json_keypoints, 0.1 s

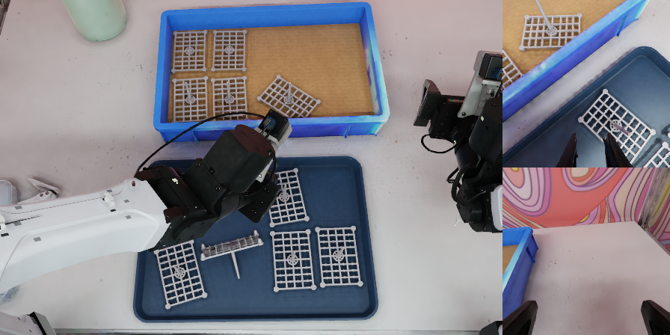R 418 -313 103, 95 -11 -30, -12 -99 -2, 96. L 280 6 75, 53 -38 -76, -62 -78 -4, 28. Camera -2 1 725, 41 3 -91, 1 -100 -3
{"right": {"points": [304.1, -300.6, 139.9, 424.6, -255.6, 104.8, 410.8, -371.0, 101.9]}, "left": {"points": [216.0, 52.0, 166.0, 264.7, -12.9, 74.3, 294.6, 25.0, 76.0]}}

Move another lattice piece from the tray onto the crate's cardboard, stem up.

{"right": {"points": [304.2, -300.6, 140.0, 424.7, -255.7, 104.9, 410.8, -371.0, 102.1]}, "left": {"points": [203.7, 44.0, 175.5, 251.0, -29.9, 90.2, 283.4, 6.6, 90.5]}}
